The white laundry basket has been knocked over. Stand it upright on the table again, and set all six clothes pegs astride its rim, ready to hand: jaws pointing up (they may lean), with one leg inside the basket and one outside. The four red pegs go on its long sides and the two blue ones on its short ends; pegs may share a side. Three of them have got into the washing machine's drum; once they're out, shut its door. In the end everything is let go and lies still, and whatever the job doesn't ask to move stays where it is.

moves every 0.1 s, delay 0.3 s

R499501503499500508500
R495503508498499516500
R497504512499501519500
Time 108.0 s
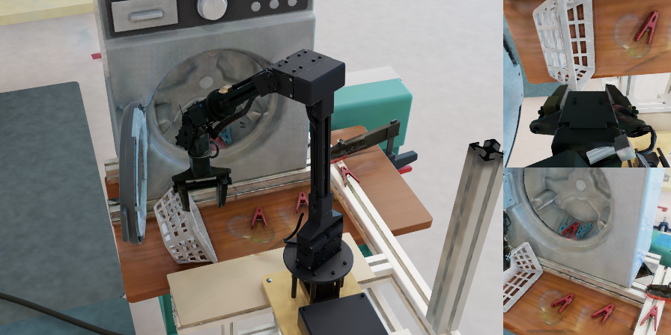C539 R479699464503599487402500478049

R498504514499502519500
R498504514499502518494
R498504514499502518494
R499505512498502517494
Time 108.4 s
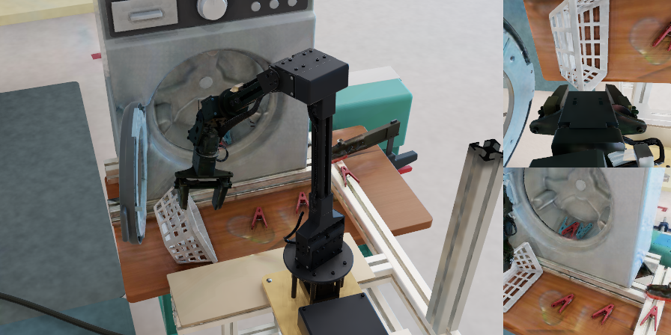C539 R477700465481596481405477477049

R500507512498502516500
R501508512498501517500
R501508511497501517500
R501507509495501515500
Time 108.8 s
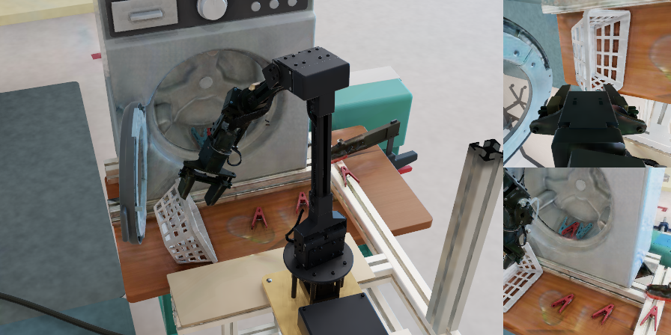C539 R475699470454587480416451479042

R501507509496501513500
R500506508498501510500
R500505507498501511494
R499504509498500513494
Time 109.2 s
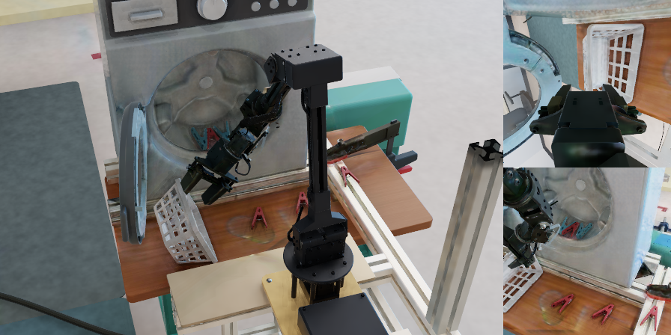C539 R474700473435572477430431481041

R500506508498500511500
R500506506499501505500
R500504503
R500502503
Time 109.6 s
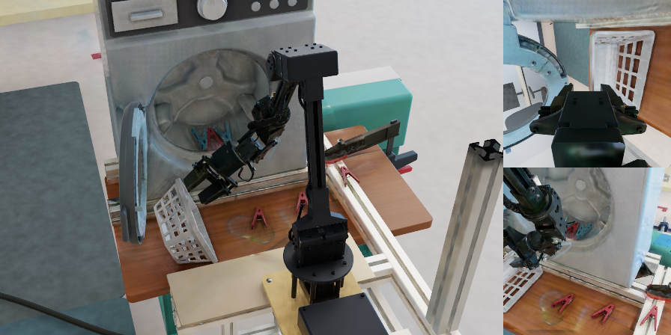C539 R474701475423559475444419484036

R500502502
R500503502
R500503502
R500502502
R500501501
hold
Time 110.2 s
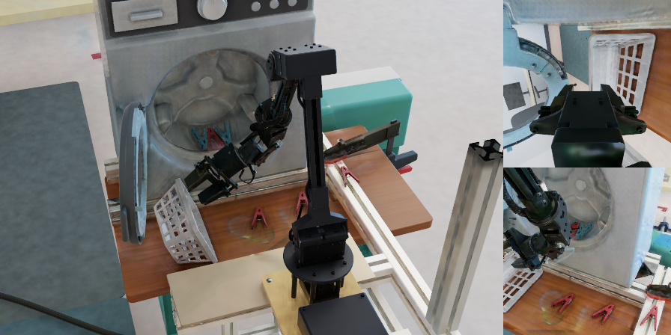C539 R474702476421556475446417485036

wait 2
R493507498
R485514495
R483515493
R484513491
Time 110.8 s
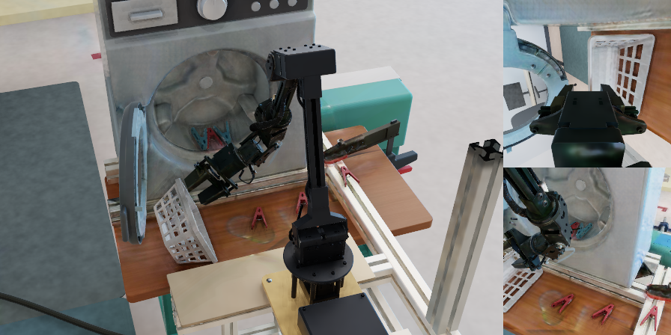C539 R473702476421556475446417485036

R488509494
R491506494
R495503497501499499492
R498502498500499499492
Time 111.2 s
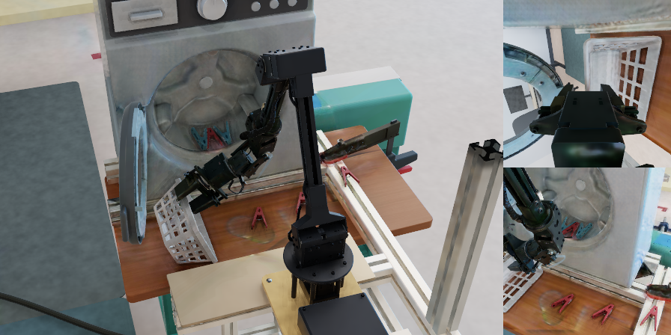C539 R468707475420555476447417487036

R498501499500499499484
R499501499500499500484
R499501499501499500486
R499501498500499499489
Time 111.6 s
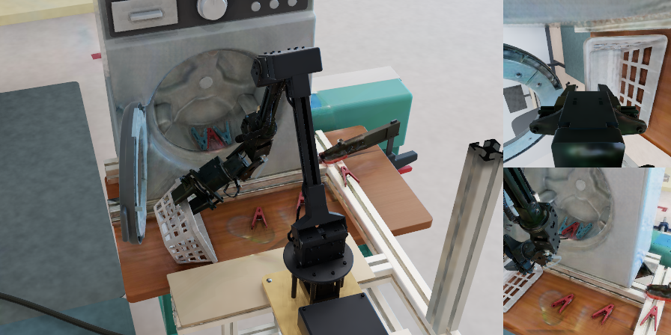C539 R467708474420555476446417487026

R499500499500499499492
R499500499500500500494
R499500499500500500495
R500500499500500499495
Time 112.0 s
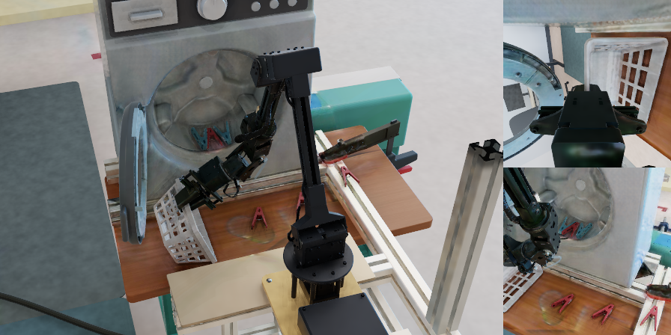C539 R467708474420555476447417484006

R503491495505494497495
R507481491510489495495
R507481492512487495495
R506485493513487495495
R505492492513487494495
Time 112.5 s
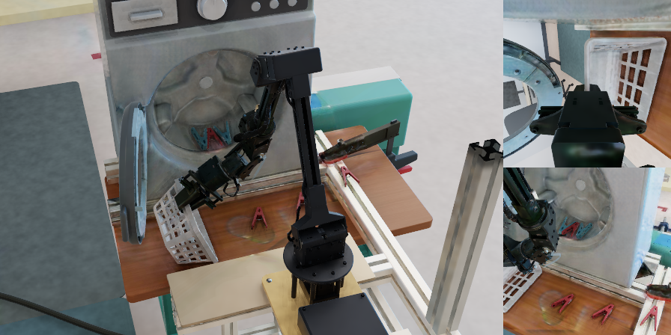C539 R467707473423559474445419479006

R504494492513486494495
R504496492512486494495
R504497493512487494495
R504499492512487494495
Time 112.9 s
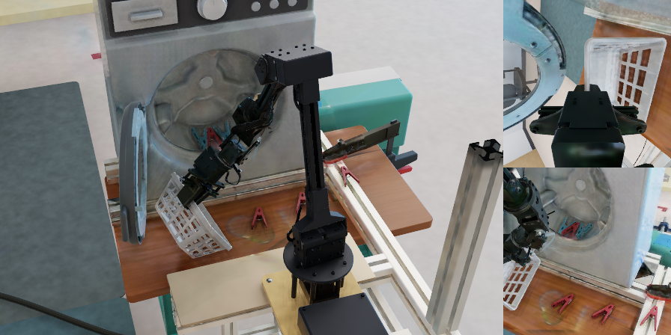C539 R470703470435570471445430454006

R504499492512486495495
R504500492512486494495
R505501493512486494495
R505501493513486495495
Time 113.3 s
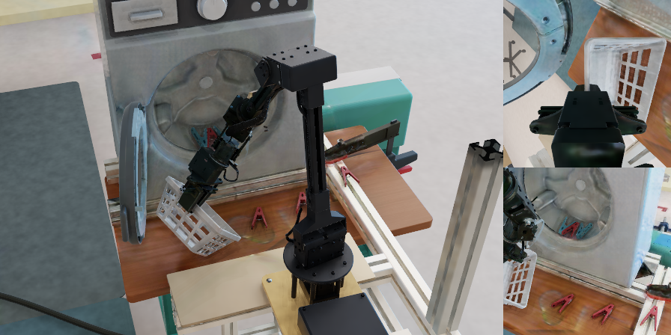C539 R471703467447580473449444434006

R505502493513486494495
R505501493512486494495
R505502494512485495495
R506503495512486494495
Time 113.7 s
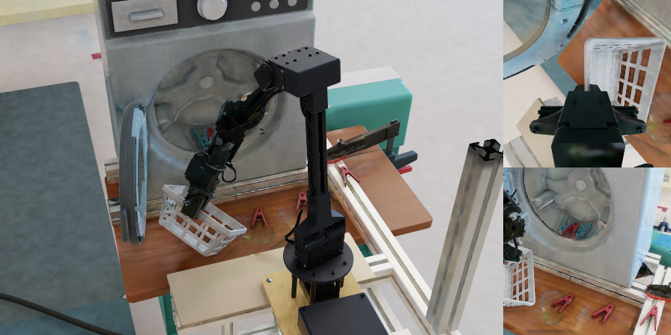C539 R474705464460589478459461417006

R506503494512486494495
R506502494512487495495
R507502495512487495495
R507503495512487494495
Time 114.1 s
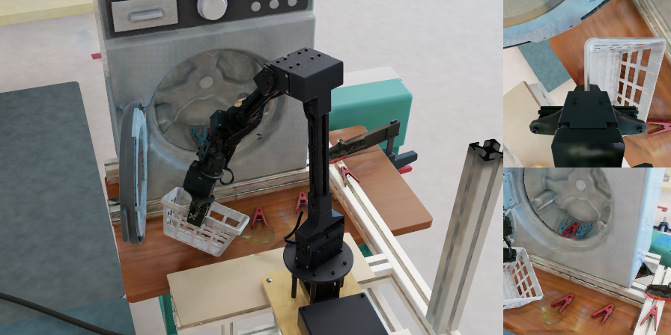C539 R476707462472595487475480405006

R506504496512487494495
R506504496512486494495
R506504496512486494495
R505505496512486494495
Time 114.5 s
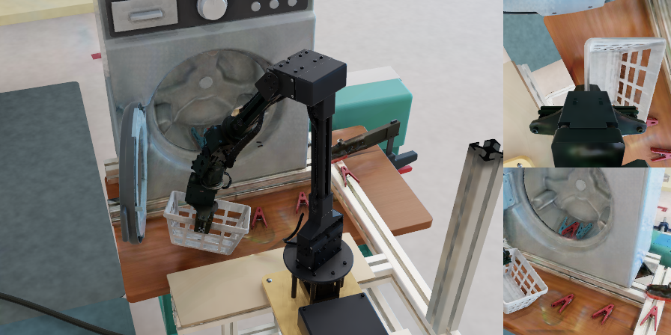C539 R479709460483599500492498400006

R505505496511486494495
R501506495508489496495
R498507496505493498495
R498507497503495498495
